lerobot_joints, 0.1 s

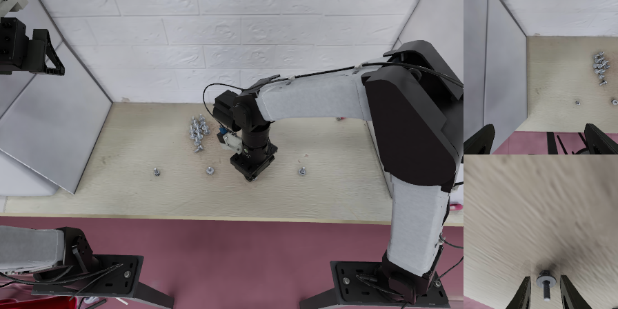R joints 48 116 81 -57 0 0, 244 -41 21, -2 -3 -100, 74 -67 0, 31. L joints 14 76 98 -83 5 11, 274 360 312, 50 3 -87, 2 -100 -2, 92. Camera -83 -5 556, 59 3 -81, 3 -100 -2
{"right_j1.pos": 47.7, "right_j2.pos": 115.9, "right_j3.pos": 80.8, "right_j4.pos": -56.6, "right_j5.pos": 0.1, "right_j6.pos": -0.3, "right_grip.pos": 34, "left_j1.pos": 13.6, "left_j2.pos": 75.8, "left_j3.pos": 98.3, "left_j4.pos": -83.1, "left_j5.pos": 5.2, "left_j6.pos": 11.4, "left_grip.pos": 100}

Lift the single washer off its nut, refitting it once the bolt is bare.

{"right_j1.pos": 47.7, "right_j2.pos": 115.9, "right_j3.pos": 80.7, "right_j4.pos": -56.6, "right_j5.pos": 0.1, "right_j6.pos": -0.3, "right_grip.pos": 33, "left_j1.pos": 13.6, "left_j2.pos": 75.8, "left_j3.pos": 98.3, "left_j4.pos": -83.1, "left_j5.pos": 5.2, "left_j6.pos": 11.4, "left_grip.pos": 100}
